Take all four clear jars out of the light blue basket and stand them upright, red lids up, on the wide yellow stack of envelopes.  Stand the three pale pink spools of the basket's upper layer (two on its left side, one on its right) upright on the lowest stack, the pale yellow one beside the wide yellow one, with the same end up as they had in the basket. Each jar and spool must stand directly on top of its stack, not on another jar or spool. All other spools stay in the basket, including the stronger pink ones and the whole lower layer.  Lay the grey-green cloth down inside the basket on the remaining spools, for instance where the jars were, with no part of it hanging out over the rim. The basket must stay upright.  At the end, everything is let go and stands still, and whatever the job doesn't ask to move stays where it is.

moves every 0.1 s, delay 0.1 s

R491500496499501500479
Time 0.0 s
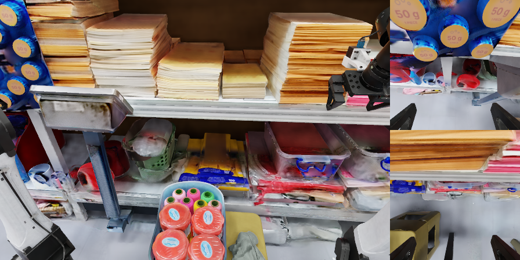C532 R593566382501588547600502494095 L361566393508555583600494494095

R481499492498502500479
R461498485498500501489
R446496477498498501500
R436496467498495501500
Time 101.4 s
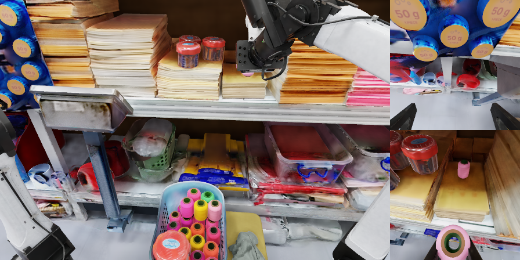C532 R534546407495554584600500505029 L361566393508555583600494494094

R501512587500497500490
R501515574501498501490
R500518560502499501490
R499521535500499501490
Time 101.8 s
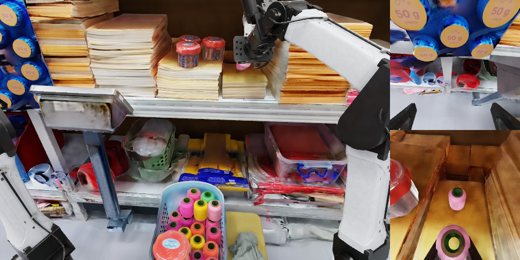C532 R537549433497554584600500503029 L361566393508555583600494494094

R499519520500499500490
R499512512
R500510510
R501510508
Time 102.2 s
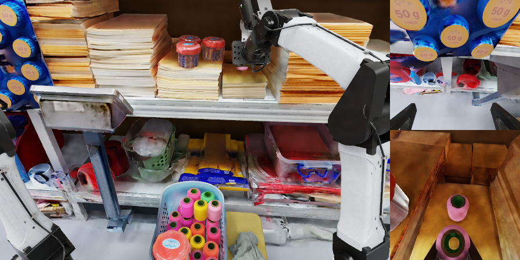C532 R537553438497554584600500504029 L361566393508555583600494494094

R501510507
R501510507
R501511507
R501510506
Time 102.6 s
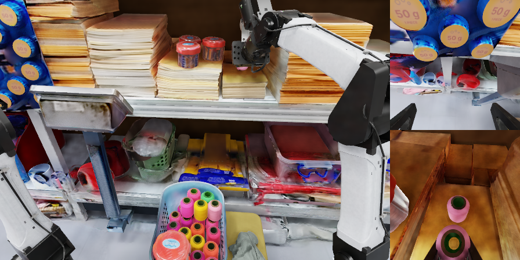C532 R537553438496553584600500504029 L361566393508555583600494494094

R500508504
R499506503
R499505502
R499505502
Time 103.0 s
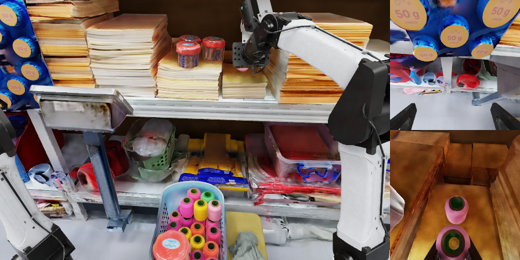C532 R537554439496554584600500504029 L361566393508555583600494494094

R500504501
hold
hold
hold
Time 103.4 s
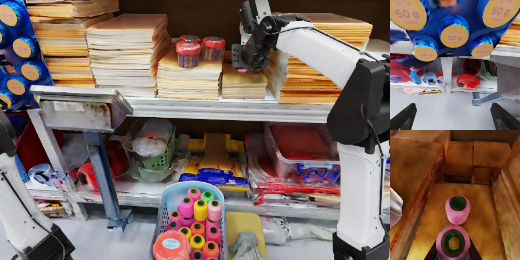C532 R537555440496554584600500504029 L361566393508555583600494494094

hold
R501499499500501500517
R501498499500501501517
R502498488500501500513
R503498477499501500500
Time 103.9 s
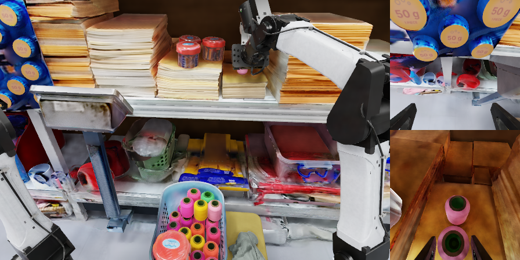C532 R537555440496554584600500504045 L361566393508555583600494494094

R502496450497499498500
R503483427497498498500
R497481409494493496500
R494485405491489494500
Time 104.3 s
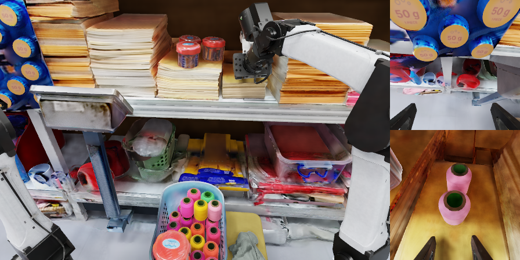C532 R537559427496559580600497508046 L361566393508555583600494494094

R488502413486484491500
R483520420481480487500
R474535426478475484500
R469542427476471482500
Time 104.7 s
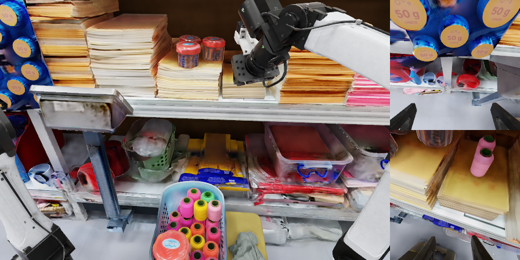C532 R530557402486567572596492526046 L361566393508555583600494494094

R468542427475469482488
R469541429475468483488
R471543430475468482493
R473543430475468482500
